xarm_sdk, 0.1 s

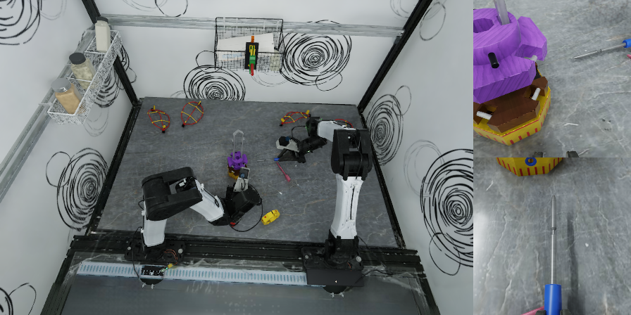R 399 -150 33, -12 74 -67, 99 14 -2, 11. L 263 4 55, 89 -18 -42, -19 -98 0, 16. Camera -197 24 930, 55 1 -84, 4 -100 1
right.set_servo_cartesian([398.6, -149.8, 33.3, -178.6, -48.3, 97.1])
right.set_gripper_position(102)
left.set_servo_cartesian([262.6, 3.8, 54.6, 179.4, -64.9, -10.6])
left.set_gripper_position(151)

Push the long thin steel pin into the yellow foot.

right.set_servo_cartesian([392.6, -132.0, 30.5, -179.9, -50.2, 104.6])
right.set_gripper_position(0)
left.set_servo_cartesian([262.7, 3.8, 54.7, 179.4, -65.0, -10.6])
left.set_gripper_position(148)
